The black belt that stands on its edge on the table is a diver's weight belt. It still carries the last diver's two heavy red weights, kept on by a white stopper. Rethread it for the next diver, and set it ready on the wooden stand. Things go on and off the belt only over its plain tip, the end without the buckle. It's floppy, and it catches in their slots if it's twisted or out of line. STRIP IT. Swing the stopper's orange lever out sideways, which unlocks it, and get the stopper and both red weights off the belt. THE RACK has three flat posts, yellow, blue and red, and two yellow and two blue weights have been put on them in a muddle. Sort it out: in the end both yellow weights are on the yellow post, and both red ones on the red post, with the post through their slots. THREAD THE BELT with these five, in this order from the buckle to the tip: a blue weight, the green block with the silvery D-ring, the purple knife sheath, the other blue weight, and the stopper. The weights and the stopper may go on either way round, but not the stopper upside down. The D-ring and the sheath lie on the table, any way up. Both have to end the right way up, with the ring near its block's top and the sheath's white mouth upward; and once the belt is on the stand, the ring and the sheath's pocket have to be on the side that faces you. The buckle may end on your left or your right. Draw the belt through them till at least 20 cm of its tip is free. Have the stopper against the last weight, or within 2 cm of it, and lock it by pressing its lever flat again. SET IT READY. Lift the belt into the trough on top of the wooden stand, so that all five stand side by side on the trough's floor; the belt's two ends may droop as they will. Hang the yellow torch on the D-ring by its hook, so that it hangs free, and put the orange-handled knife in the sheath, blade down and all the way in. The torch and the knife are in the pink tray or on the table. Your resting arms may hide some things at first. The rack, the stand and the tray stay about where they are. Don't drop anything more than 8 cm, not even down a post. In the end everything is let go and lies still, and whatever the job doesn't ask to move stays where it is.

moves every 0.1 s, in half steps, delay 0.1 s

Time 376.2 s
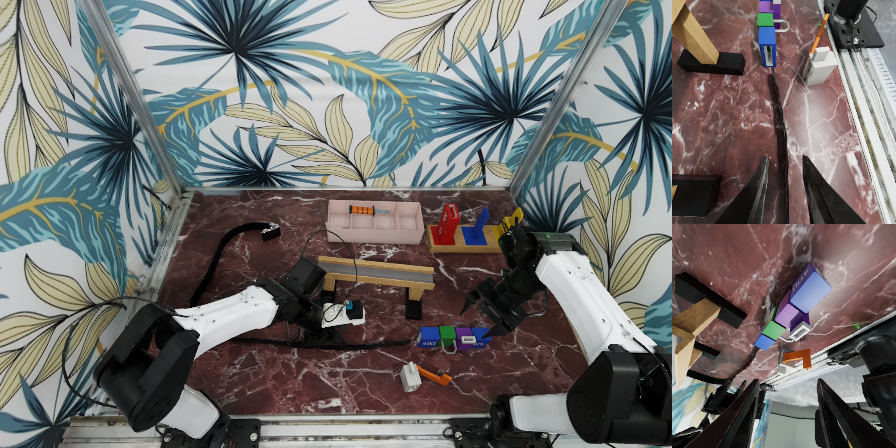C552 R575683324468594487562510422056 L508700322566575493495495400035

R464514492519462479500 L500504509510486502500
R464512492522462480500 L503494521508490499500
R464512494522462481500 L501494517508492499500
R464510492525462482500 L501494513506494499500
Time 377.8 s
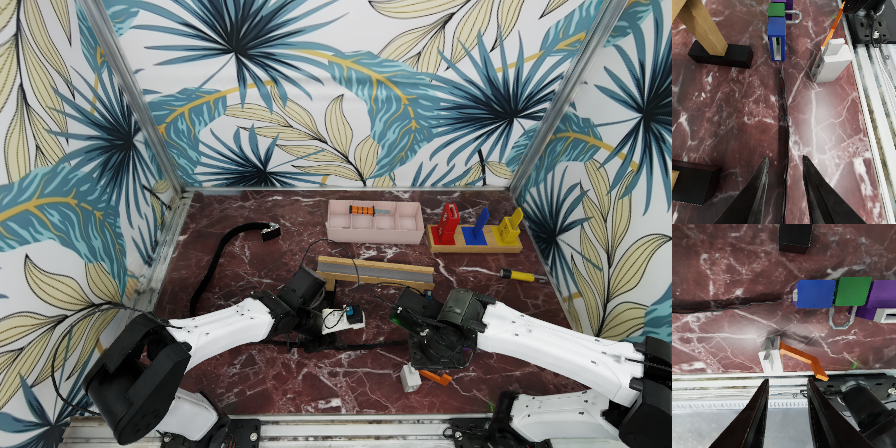C552 R549692307502600508600498505036 L507702323565576502503499400035

R483492505518492505500
R484492507516494506500
R485490505514494507500
R481490502514492507500
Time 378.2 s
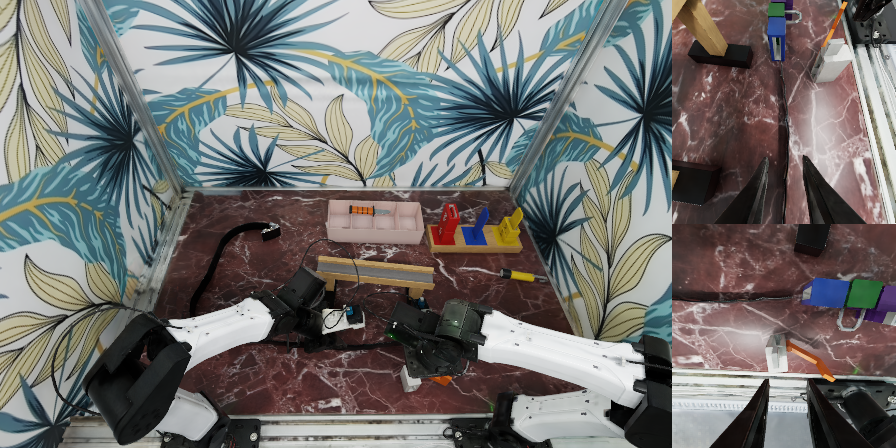C552 R547692306502599513599497511035 L507702323565576502503499400035

R480490500514492507500
R483492501514494507500
R487492506512498508500
R491490510510502509500
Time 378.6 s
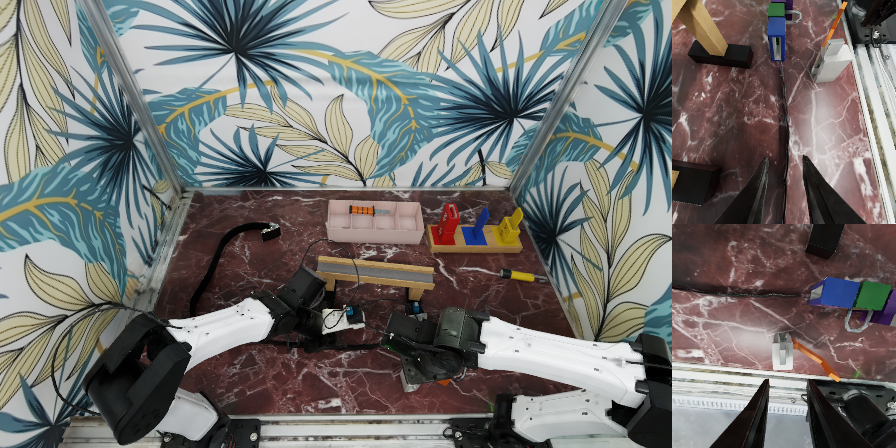C552 R546692304501599516599496517035 L507702323565576502503499400035

R492488512508502509500
R492488512508502508500
R493490510508502508500
R495492509507502506500
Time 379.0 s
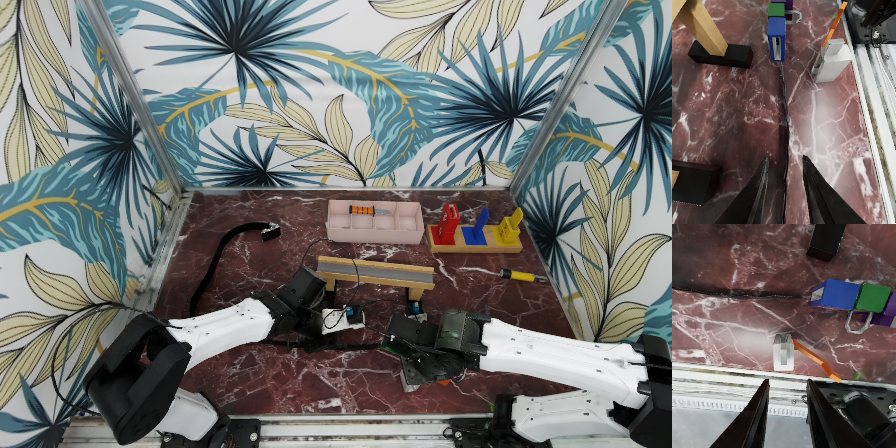C552 R545692305500598517599497516035 L507702323565576502503499400035

R496494506504502505500
R497498503
hold
hold
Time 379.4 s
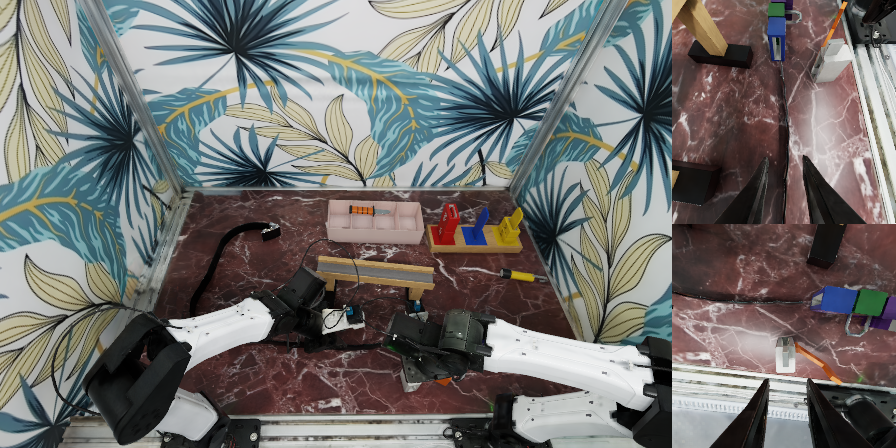C552 R545691306497598520599500515035 L507702323565576502503499400035

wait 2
R498518505 L501518497497506499500
R497534512500502500500 L503538497497512499500
R495548513 L504554494497514499500
R493550514 L504564494497514499500
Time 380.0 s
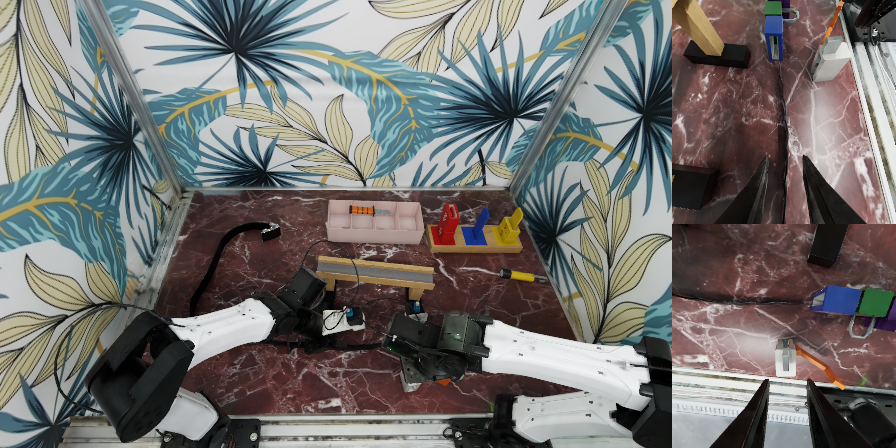C552 R545695306498598520599499514035 L508705322565576499500498400035

R490546511 L504556498499510498500
R488544507 L506546504500506496500
R490528507502496504500 L508528508502504495500
R491516504 L506516508
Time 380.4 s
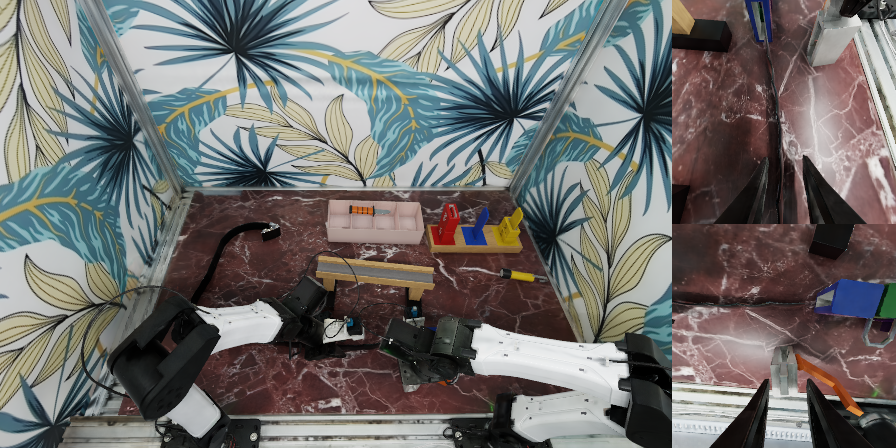C552 R545701307498598520599499513035 L507713320564577496497497400035

R492504506 L503508507
R495502504 L502508505
R498502501500496500465 L499510503497500499465
R500502500499496498465 L498510501497500499465
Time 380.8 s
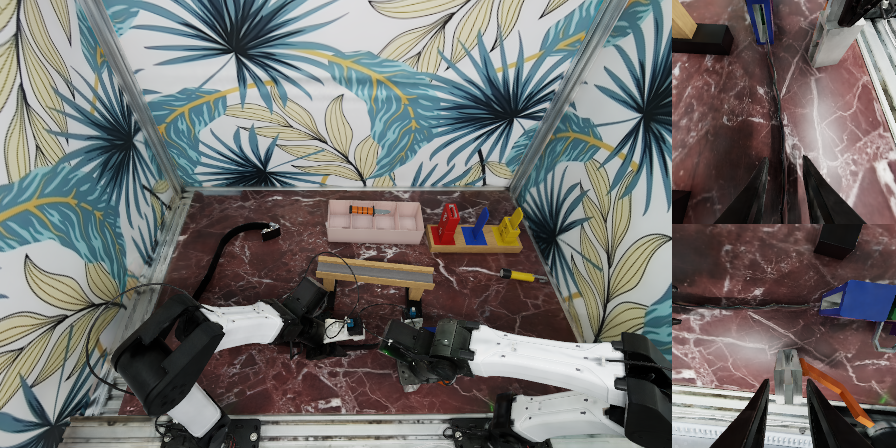C552 R544702308496598521599501513015 L508713321566575497496499400015

R500502500499498498486 L497510499497500499485
R500502500499498498494 L498506501
R500502500499498498494 L498508501
R500502500499500498494 L497508499
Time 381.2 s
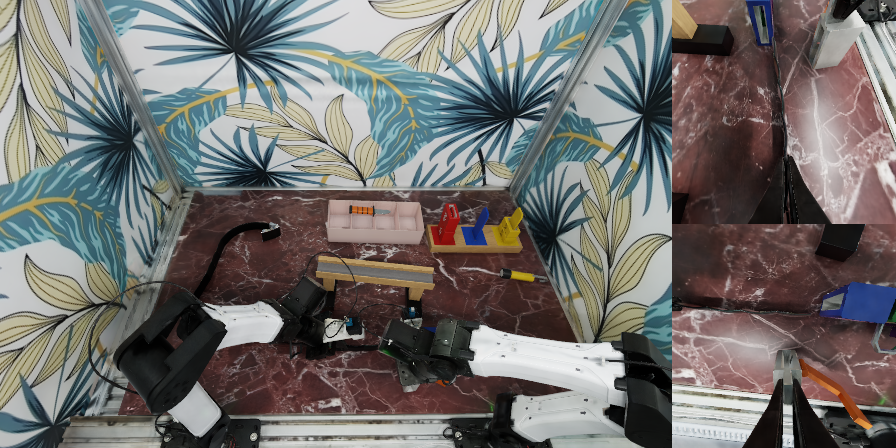C552 R544702308496598521599500515008 L508713321567574496496498400004

R500472500 L490498502
R500442500 L484490503500502504496
R500438500 L484490503
R500422500501500502494 L477490508500504504496
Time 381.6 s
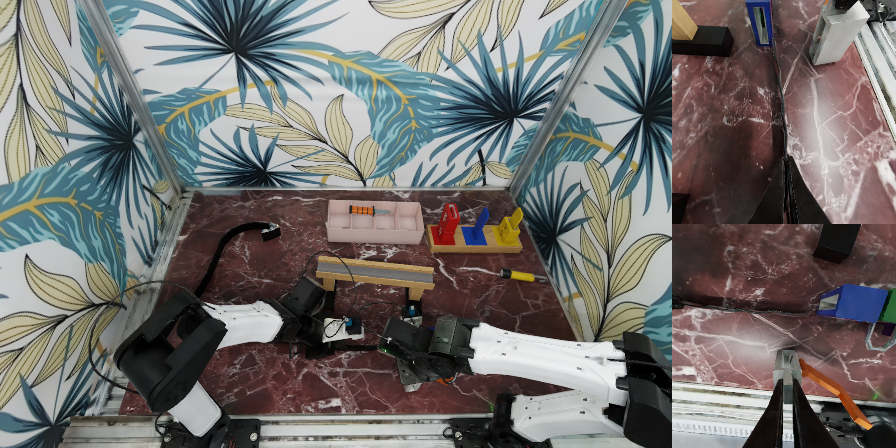C552 R543698308497598520599500515008 L508713322567574495495498400004

R508416499 L475488513500506504496
R512400497500498500494 L473488518500506504496
R512418497 L481488513499506503496
R537432504500482500494 L482486514500510500496
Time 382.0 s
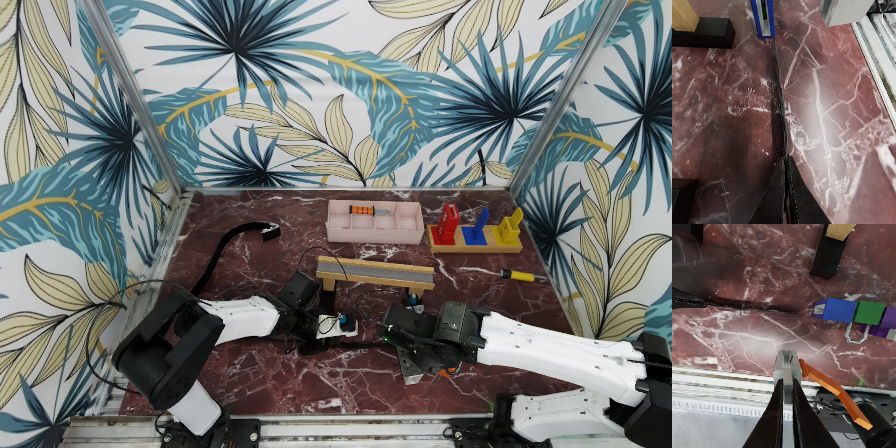C552 R542686309496598521599501516008 L504713324566575494493498400004

R560444508499468498494 L478486519500512500496
R574454515499454498494 L473484523500514500496
R572462514498442501494 L471484524500516500496
R565476513498436501494 L483484510499514498496
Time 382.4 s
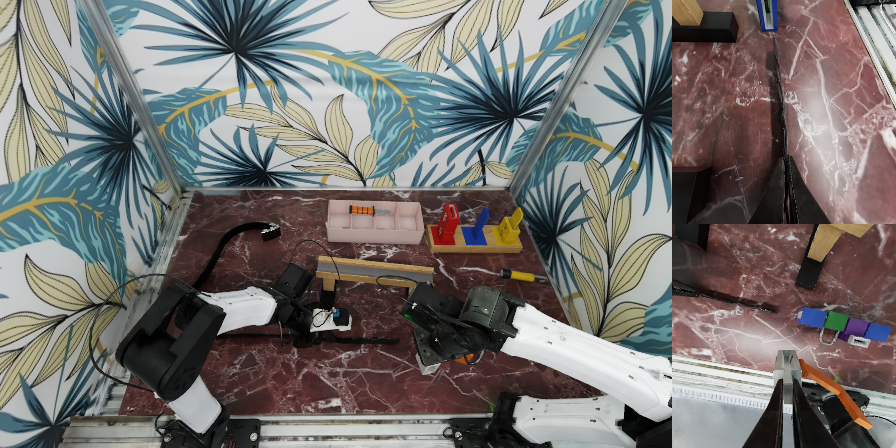C552 R552681312495598521597499525008 L500713327565575491489498401004

R563488509498430501494 L492484501497510499496
R562494506496428500494 L499484494497508499496
R560494506496426502494 L503484497497506497496
R555494506497424503494 L504484498
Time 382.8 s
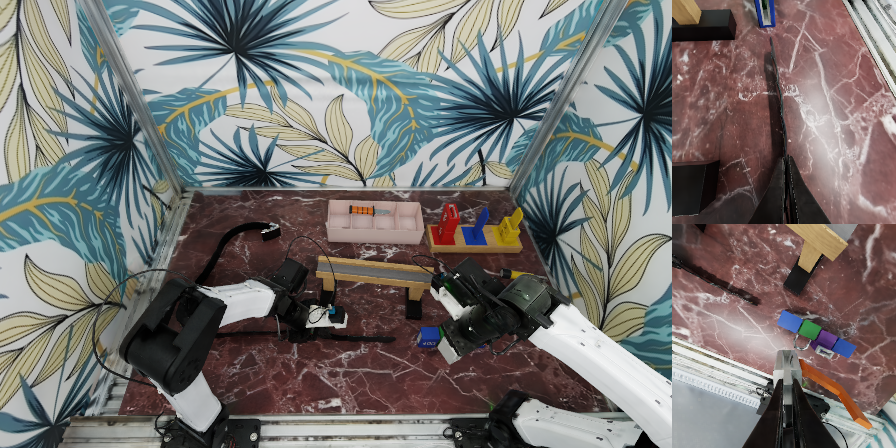C552 R564679317492598518588499547008 L498713328564576489485499401004

R551494506498422505494 L504484498
R548492505500420504494 L504484500
R547490508501418506494 L503486503
R544488511501418508494 L503490503
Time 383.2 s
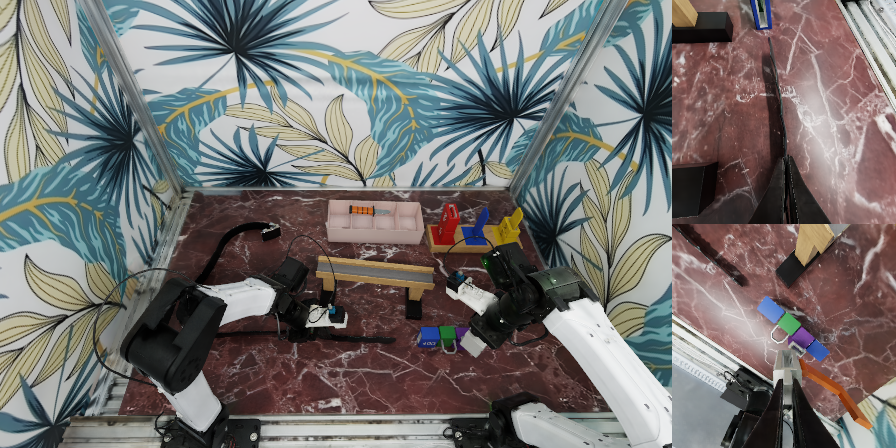C552 R578680320489599511570500572008 L499712328564575487483497401004

R545484517502420510494 L503492501
R541480519505420511494 L503496501
R542480521507422510494 L501496502
R543480518507424510494 L501496502
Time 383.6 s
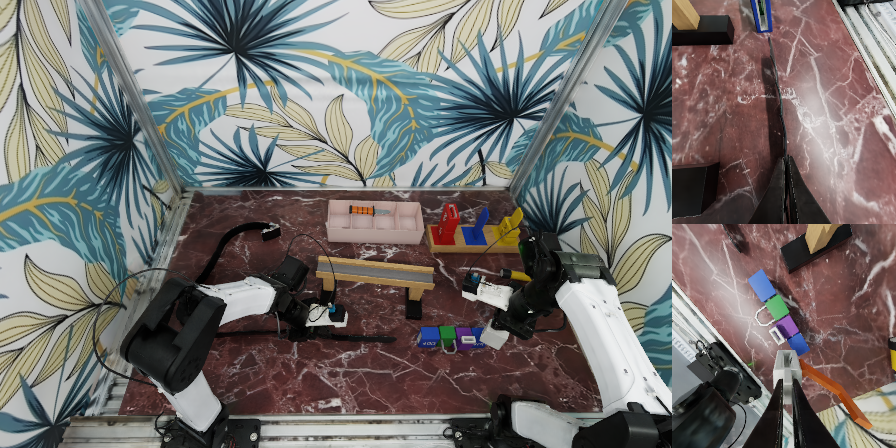C552 R590680325485599505545502589008 L499712328565575487483497401004

R543480518505426511494 L501496502
R542500516504428509494 L501496502
R540520517504432509494 L501496502
R521548508504448509494 L501496502
